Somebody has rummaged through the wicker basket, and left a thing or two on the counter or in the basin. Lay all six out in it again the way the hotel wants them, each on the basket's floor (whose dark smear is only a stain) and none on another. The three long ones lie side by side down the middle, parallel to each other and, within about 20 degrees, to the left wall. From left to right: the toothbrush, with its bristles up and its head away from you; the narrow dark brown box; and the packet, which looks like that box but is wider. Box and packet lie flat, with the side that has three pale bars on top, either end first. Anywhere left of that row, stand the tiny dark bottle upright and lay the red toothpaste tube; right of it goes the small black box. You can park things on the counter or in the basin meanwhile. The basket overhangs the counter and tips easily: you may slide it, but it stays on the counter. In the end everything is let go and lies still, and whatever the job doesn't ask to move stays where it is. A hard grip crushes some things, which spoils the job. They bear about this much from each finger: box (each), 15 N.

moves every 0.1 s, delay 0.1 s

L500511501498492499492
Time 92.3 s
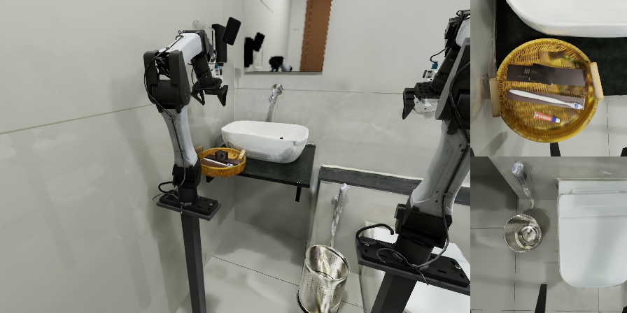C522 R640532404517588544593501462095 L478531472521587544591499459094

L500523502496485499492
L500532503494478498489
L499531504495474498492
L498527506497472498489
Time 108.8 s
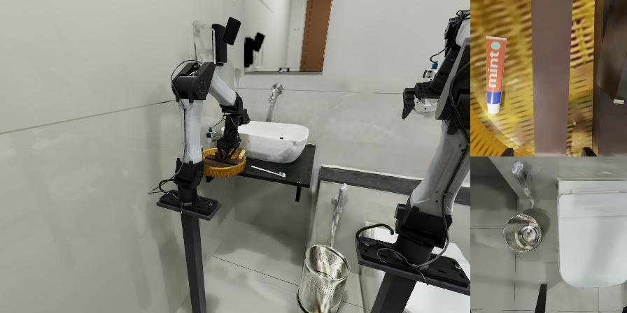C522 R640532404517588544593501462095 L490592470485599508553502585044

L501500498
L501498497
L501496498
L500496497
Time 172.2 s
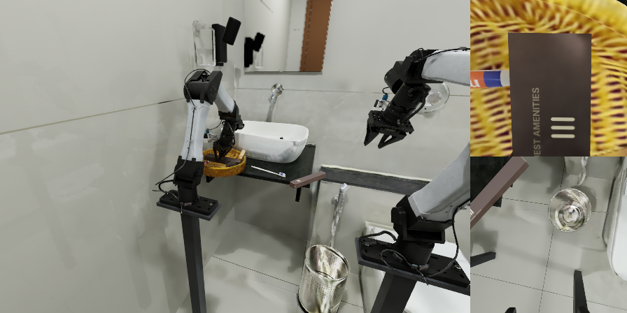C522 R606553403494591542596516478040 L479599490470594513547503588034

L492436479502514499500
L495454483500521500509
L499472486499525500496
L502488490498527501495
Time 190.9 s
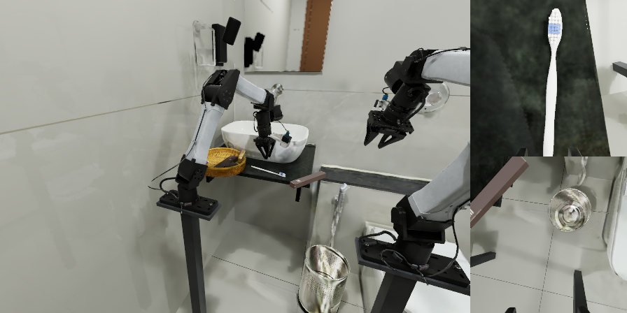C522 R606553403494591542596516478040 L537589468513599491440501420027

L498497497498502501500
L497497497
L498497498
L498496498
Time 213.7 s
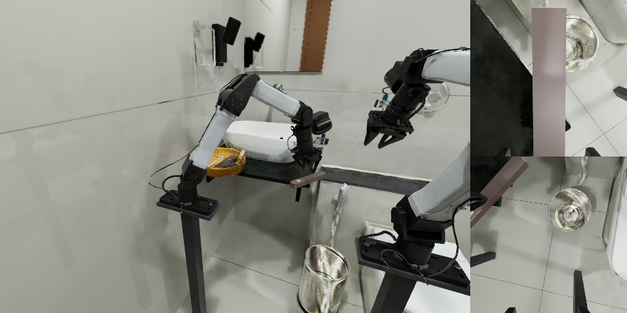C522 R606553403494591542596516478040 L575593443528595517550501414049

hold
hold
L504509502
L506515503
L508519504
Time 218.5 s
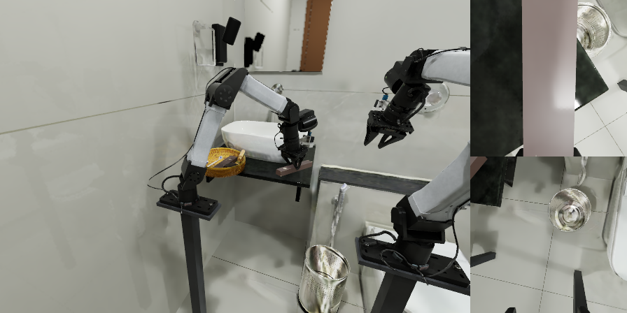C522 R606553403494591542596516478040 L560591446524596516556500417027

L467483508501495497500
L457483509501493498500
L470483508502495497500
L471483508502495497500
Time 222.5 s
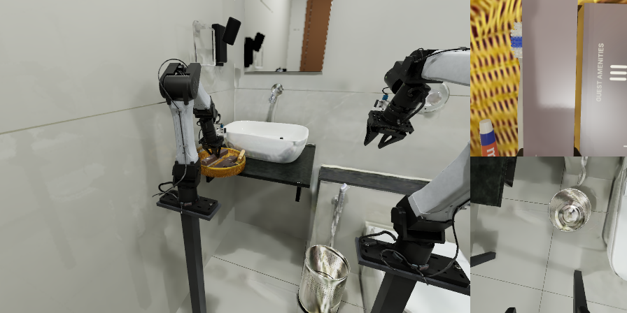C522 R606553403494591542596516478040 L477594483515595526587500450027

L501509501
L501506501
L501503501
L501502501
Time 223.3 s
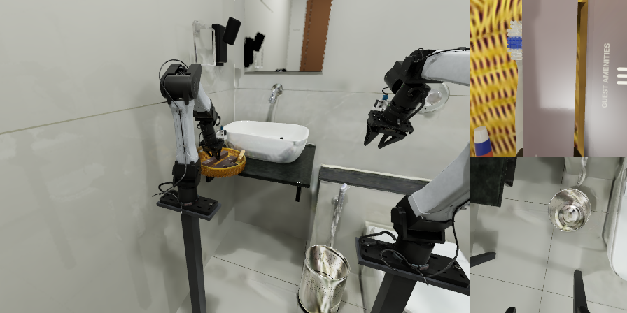C522 R606553403494591542596516478040 L477596483516595527587500450027

hold
hold
hold
L500505500
L500508501
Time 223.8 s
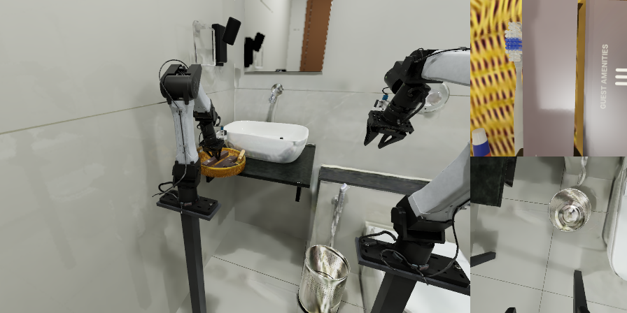C522 R606553403494591542596516478040 L478596483516595527586500450027

L500511501
L500510502499499500500
L500508502
L500508503
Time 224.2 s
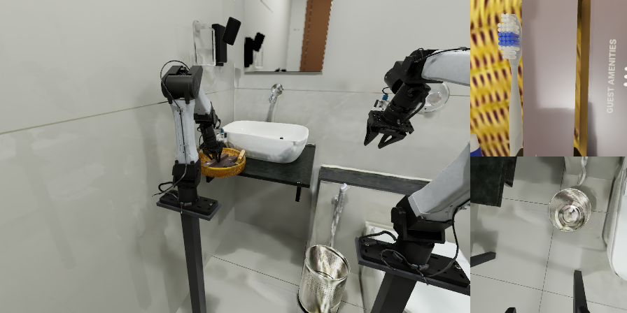C522 R606553403494591542596516478040 L478600483516595526586499450027

L500508502
L500506502
L500503502
hold
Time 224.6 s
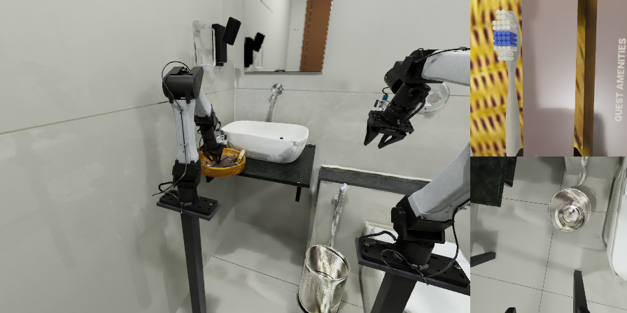C522 R606553403494591542596516478040 L478602483516595526586499450027

hold
hold
hold
hold
L500500500500499500514
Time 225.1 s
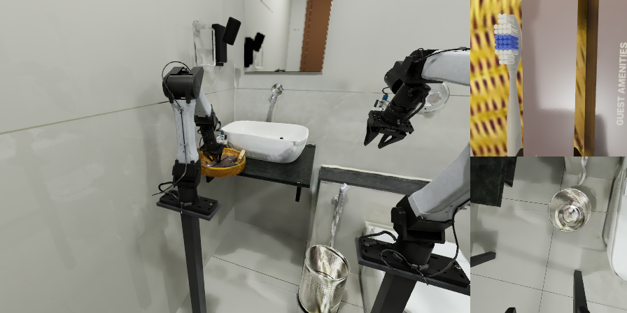C522 R606553403494591542596516478040 L478602483516595527586499450027

L500500500500499500509
hold
hold
hold
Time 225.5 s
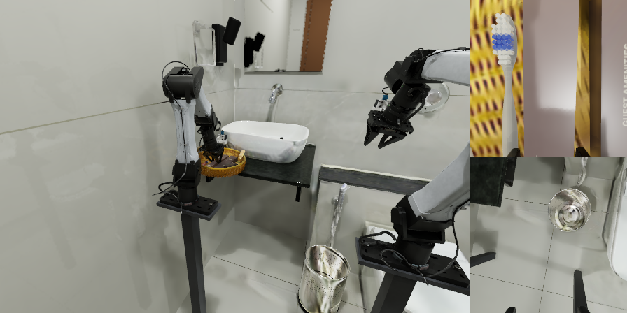C522 R606553403494591542596516478040 L478602483516595527587499450036

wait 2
L499486499
L499472499
L503455502
L508439507503501499500
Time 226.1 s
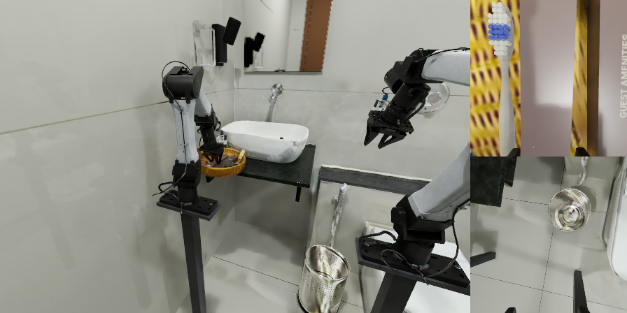C522 R606553403494591542596516478040 L478600482516596524587498451036

L523438513505502498500
L537445513504504497500
L548453513503504497500
L549456515502503497500
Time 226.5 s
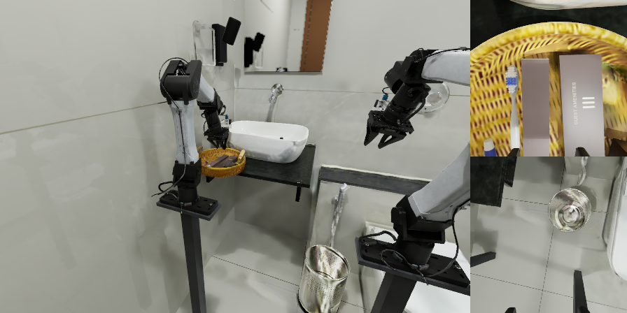C522 R606553403494591542596516478040 L486582488520593531585499447036

L548460517502502497506
L547463518502501498506
L542469517503501498505
L538474516503501499500
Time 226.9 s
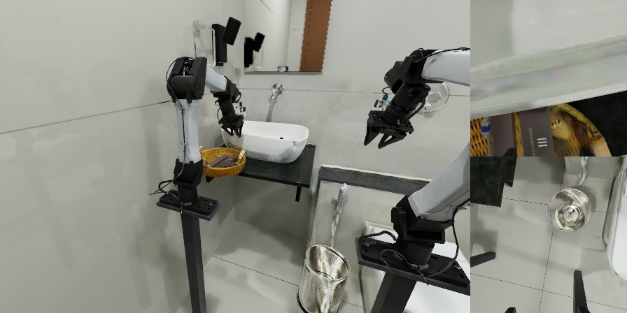C522 R606553403494591542596516478040 L504570495526590534582498443042

L532479514502500499500
L533483515503500499500
L536484516504501498500
L536485516504502498500
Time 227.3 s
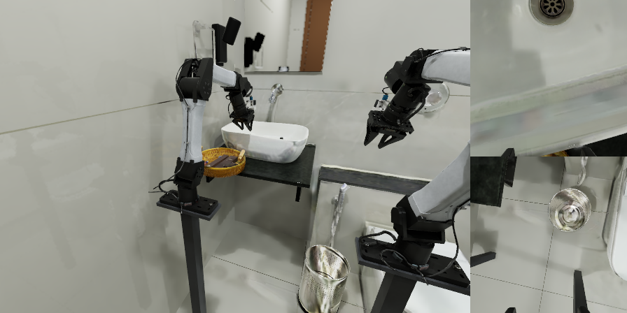C522 R606553403494591542596516478040 L516565500529589536580498441043

L537488518505502498500
L538490519505502498500
L538493519505502498500
L540495521506502497500
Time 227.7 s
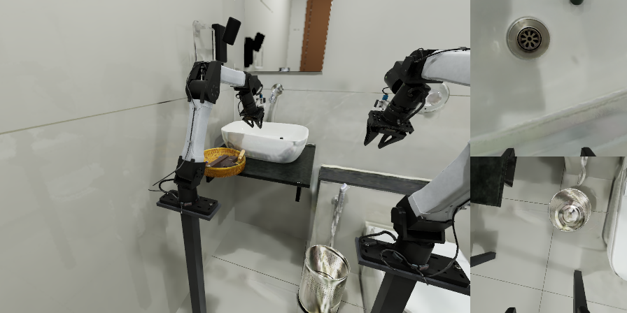C522 R606553403494591542596516478040 L529563504533587537578497437043

L541496521507502497500
L540496521507502497500
L531493518507501497500
L526492517507501497500
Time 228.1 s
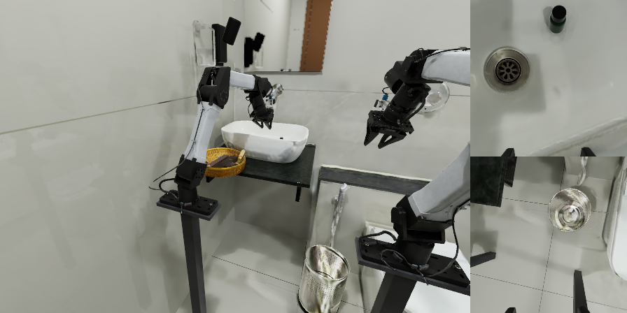C522 R606553403494591542596516478040 L541565509536585538576497435043

L522491516506500497500
L522491517506500497500
L521493514506501497500
L518494511505501498500
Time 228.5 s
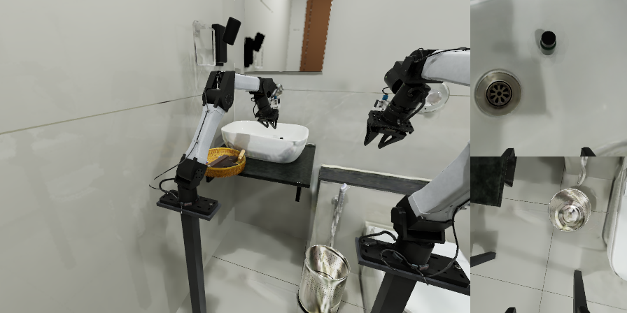C522 R606553403494591542596516478040 L548566512538584540575497434043

L515493510505500498500
L515491511505500498500
L513492509505500498500
L513492509505500498500
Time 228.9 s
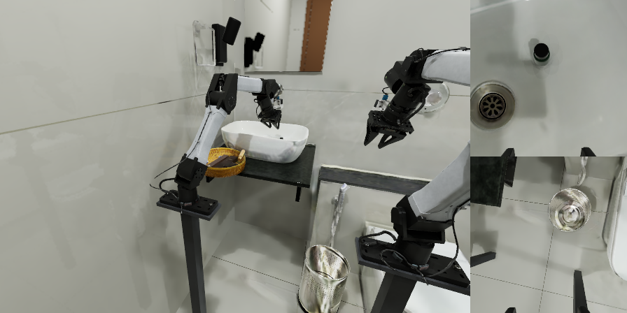C522 R606553403494591542596516478040 L552566513539583540574497433043

L513494508504500499500
L511493508504500499500
L508493507504500499500
L504494504503500499500
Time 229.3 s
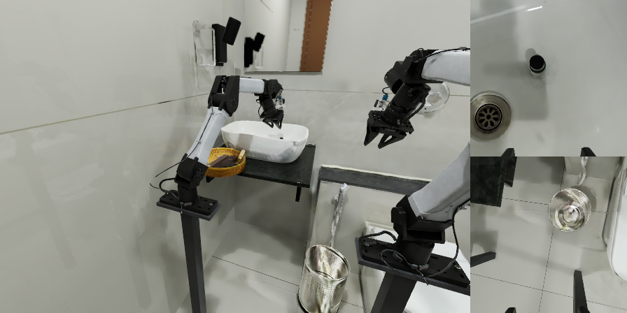C522 R606553403494591542596516478040 L554566515540582541574498433043

L503493504
L503493504
L503493504
L503493504
L503494504
L503495503
L502498502
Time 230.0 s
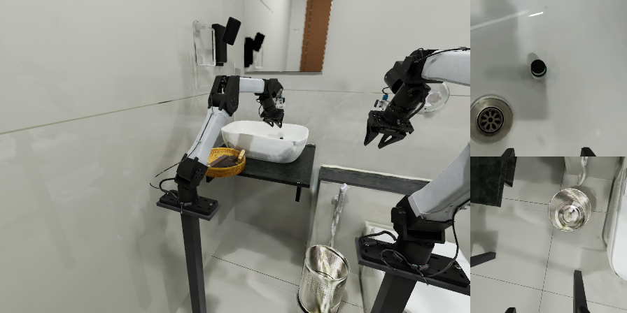C522 R606553403494591542596516478040 L555565516540581543574498433043

hold
hold
L500502500
L500502499
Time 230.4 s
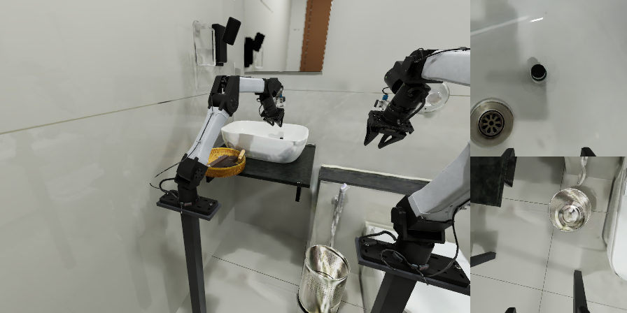C522 R606553403494591542596516478040 L555564516541580544574499433043

hold
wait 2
L505511509501499500500
L511522518502498499500
L515529525502497498500
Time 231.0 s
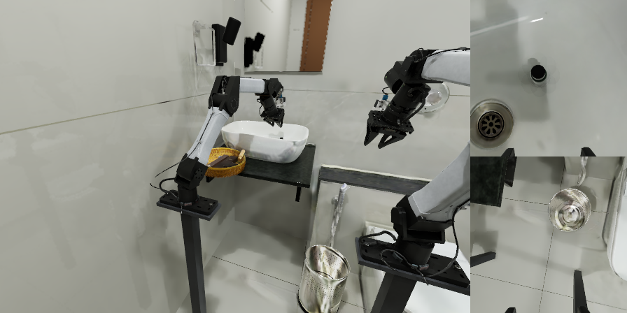C522 R606553403494591542596516478040 L556565517541580544574499433043

L512525520502497499500
L510517518502496498500
L509506517504496497500
L510502518504497496500
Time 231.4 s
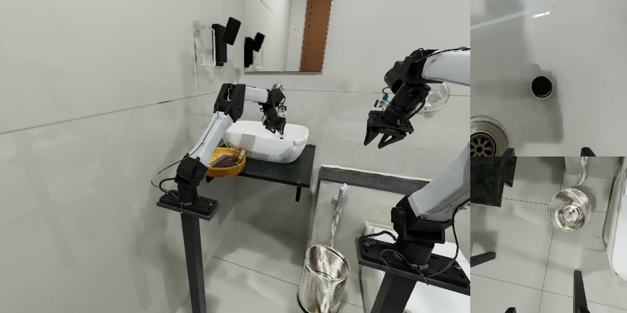C522 R606553403494591542596516478040 L559577522539580545576500435043

L509504515503497497500
L507507512502498498500
L504507509501498498500
L503506508
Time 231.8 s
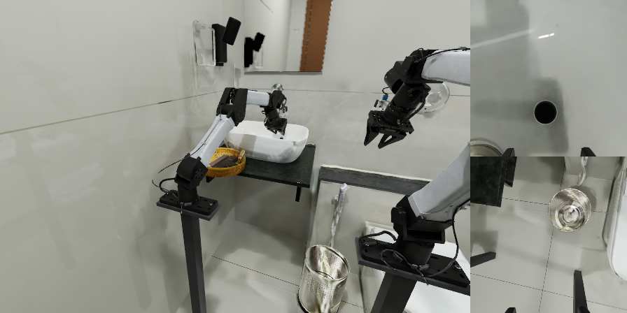C522 R606553403494591542596516478040 L562579527540578548577500436043

L504504508501498498500
L504503509501498498500
L503504508501498498500
L502503506
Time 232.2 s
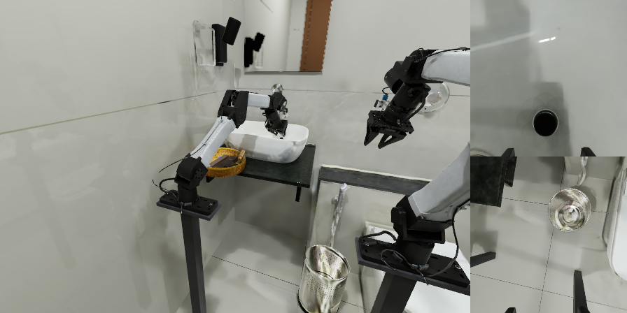C522 R606553403494591542596516478040 L564581528541577549577500437043

L500501504
L500499503
L500498503
L499498503
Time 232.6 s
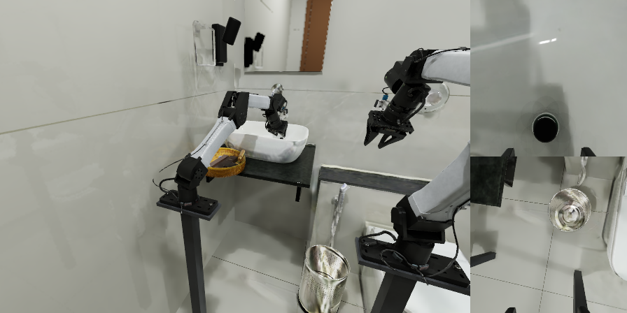C522 R606553403494591542596516478040 L564581529541577549577500437043

L499499503
L499500502
L499501502
hold
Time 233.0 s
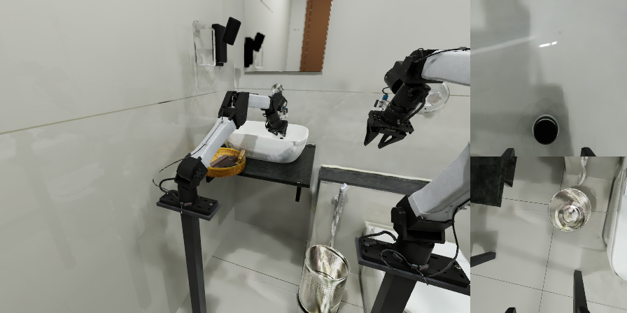C522 R606553403494591542596516478040 L564581529541576550578499437043

L501508504502499499500
L503514506504499498500
L503516505503499498500
L502517504
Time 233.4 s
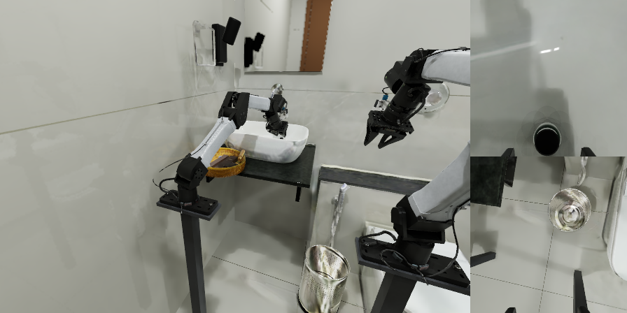C522 R606553403494591542596516478040 L565583531542575552578499438043

L503511506503500498500
L503512505503500498500
L501515502
L500516501
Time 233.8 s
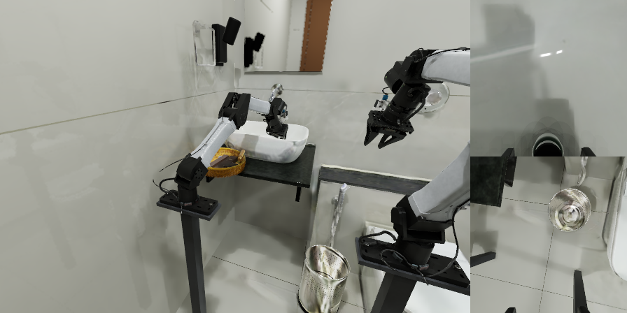C522 R606553403494591542596516478040 L566586532543572554579499438043

L500515501
L500517501
L500518501
L500516500
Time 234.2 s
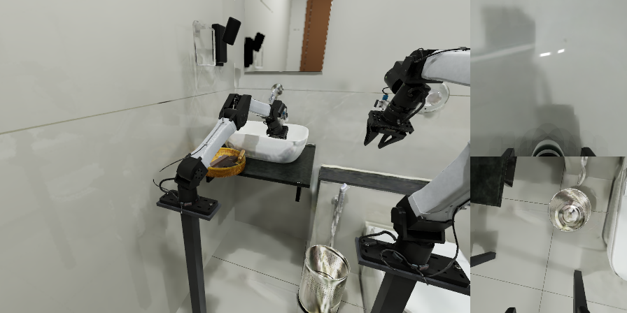C522 R606553403494591542596516478040 L567588533544571555579499438043

L500510500
L500504500
L500500500501500500495
L500499500501501500495
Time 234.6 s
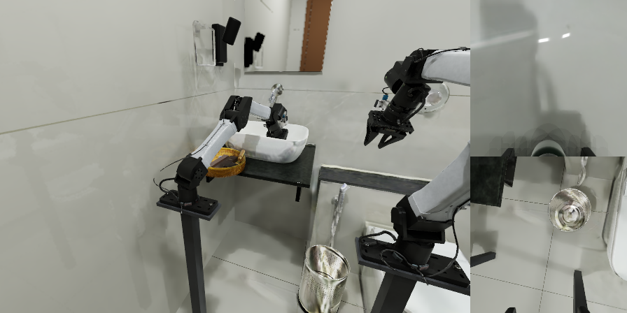C522 R606553403494591542596516478040 L567592533543573554579499438042

L500499500500500500495
L499501499500500500495
L499501498500501501495
L499501499500501501495
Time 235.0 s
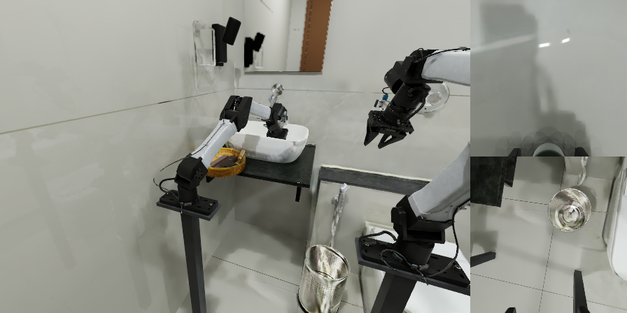C522 R606553403494591542596516478040 L567592534543572555579499438035

L498501499499500501495
L499501498499500501495
L499501498499500501495
L499501498499500501495
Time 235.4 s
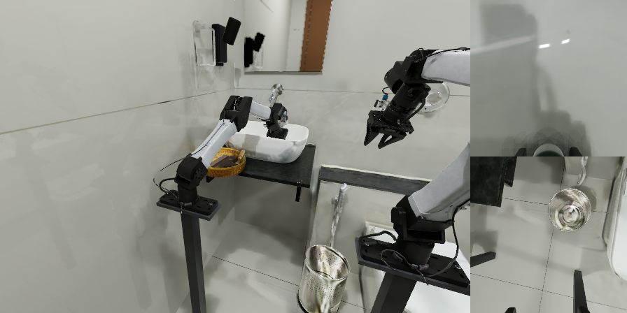C522 R606553403494591542596516478040 L567592534543572555579499438028

L498501499499500501495
L499501499500500500495
hold
hold
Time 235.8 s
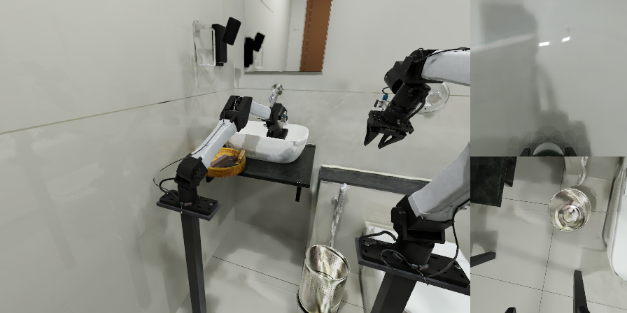C522 R606553403494591542596516478040 L567592534543572554579499438023

hold
L499501499499500501495
L498501498499500501508
L498500498
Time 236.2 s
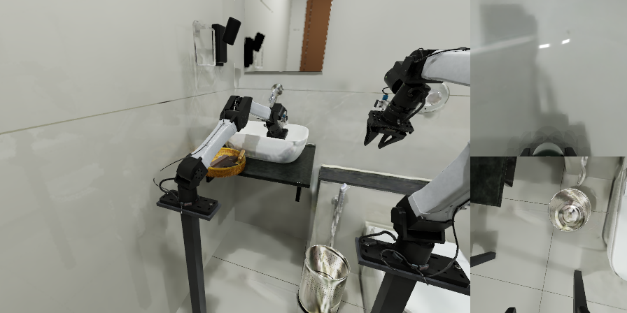C522 R606553403494591542596516478040 L567592534543571555579499438023

L498501498
L498501498
L499501498
L499501498
L498501499
L498501499
L498501499
L499500498
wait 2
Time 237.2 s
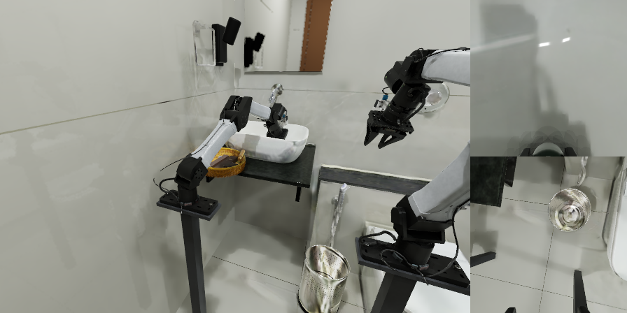C522 R606553403494591542596516478040 L567592533543572554579500438023

hold
hold
hold
L495483495500499500500
L489466489500497500500
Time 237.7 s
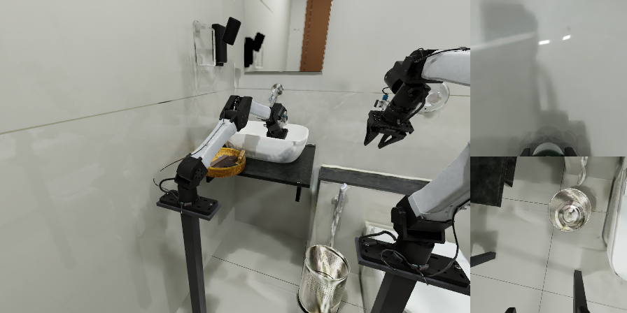C522 R606553403494591542596516478040 L567592533543573554579500438023

L478460485500493499500
L473453486503489497500
L471448491506486494500
L483453500508488492500
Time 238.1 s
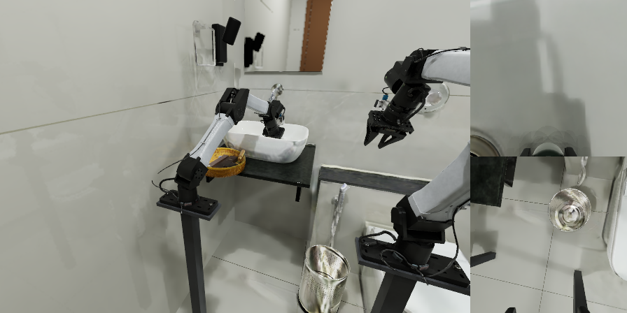C522 R606553403494591542596516478040 L557588525534579551582501442023

L483455501509488492500
L480459500508486492500
L473459496507484493500
L481458503509487492500
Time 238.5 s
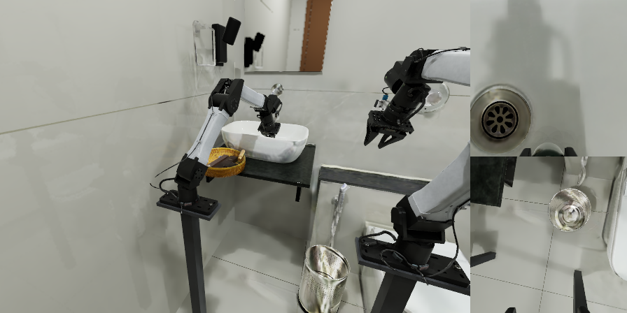C522 R606553403494591542596516478040 L549582520528580554587503451023

L479455503509486492500
L475457501509485492500
L468460496507483493500
L476464500507486493500
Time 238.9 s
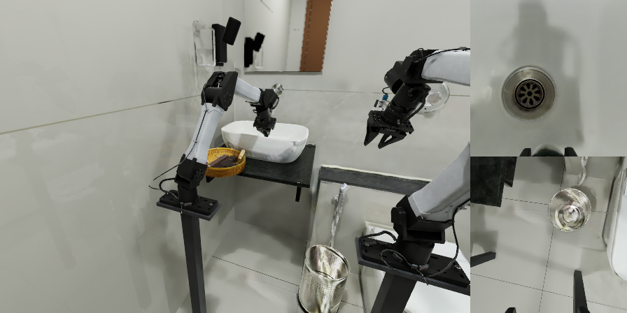C522 R606553403494591542596516478040 L541575516522578558592503461023

L475464501508485493500
L472467499507484494500
L466470494506483495500
L462469494506481495500
